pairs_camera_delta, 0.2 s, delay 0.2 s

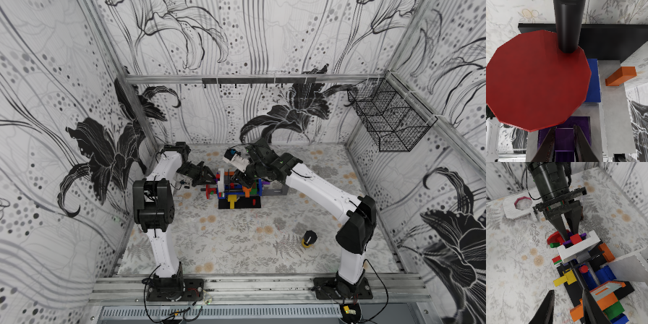R -28 55 789, -64 21 74, 43 -69 58, 31. L -130 83 910, 74 41 53, -3 -77 64, 15. Camera 895, -1 -64 -77

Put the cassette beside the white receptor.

R: rotation rx=+0.0 ry=+0.0 rz=+0.0 | L: position x=+5 y=-2 z=-2 rotation rx=-0.1 ry=-7.4 rz=+6.2 grip=-15
